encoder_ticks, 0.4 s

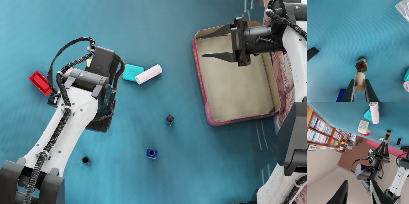R joints -7 114 93 -74 -68 64, 381 -119 205, 8 92 -38, -94 -5 -33, 35. L joints -20 96 64 -61 0 -95, 262 134 78, -3 2 -100, 97 -26 -3, 16. Camera 60 19 1058, 23 -1 -97, -6 -100 0
1970,3342,3102,1209,1276,2775,35,1815,3135,2781,1359,2045,963,16

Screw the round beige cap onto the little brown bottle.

1970,3346,3104,1206,1276,2773,35,1814,3134,2773,1386,2047,968,0
